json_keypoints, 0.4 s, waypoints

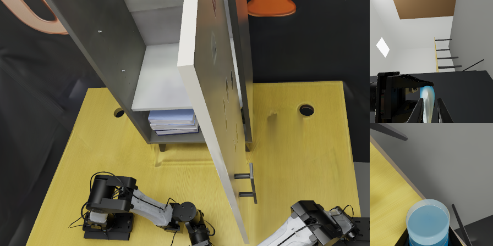R -220 -87 157, 1 -2 -100, -79 61 -2, 40. L -178 -23 149, -93 -36 0, 2 -5 -100, 19. Camera -266 -185 1102, 52 24 -82, 8 -97 -23
{"right": {"points": [-221.7, -85.4, 276.7, -196.4, -105.8, 157.4, -243.7, -69.0, 156.1]}, "left": {"points": [-66.3, 19.4, 148.8, -178.0, -24.5, 129.4, -178.7, -22.5, 168.7]}}

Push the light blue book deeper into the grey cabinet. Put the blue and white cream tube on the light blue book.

{"right": {"points": [-221.8, -85.4, 276.4, -212.7, -92.6, 156.6, -228.5, -80.3, 156.3]}, "left": {"points": [-65.8, 15.2, 151.4, -177.2, -29.5, 141.7, -177.6, -28.4, 161.7]}}
